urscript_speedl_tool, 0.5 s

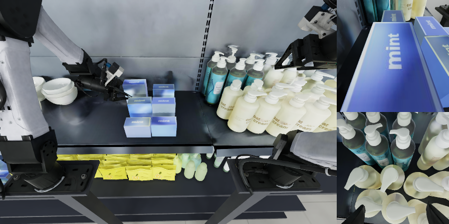R 356 158 385, -11 74 66, 99 7 9, 72. L -163 335 494, 94 34 2, 2 1 -100, 39. Camera 404, 1 66 75, 100 -1 0

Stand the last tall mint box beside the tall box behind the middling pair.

speedl(in_tool([0.000, 0.000, 0.000, 0.00, 0.00, 0.00]), a=5) # right
rq_move(55) # right
speedl(in_tool([-0.006, 0.000, 0.027, -0.02, -0.02, -0.03]), a=5) # left
rq_move(157) # left
